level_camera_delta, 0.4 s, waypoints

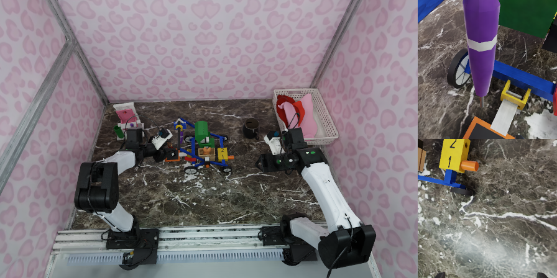R 219 802 417, -38 85 35, 92 31 25, 67. L -175 883 546, 71 52 48, 55 2 -83, 44. Camera 986, 0 83 55, 100 0 0

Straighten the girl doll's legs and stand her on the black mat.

R500500500500500500499 L499500501499500501506
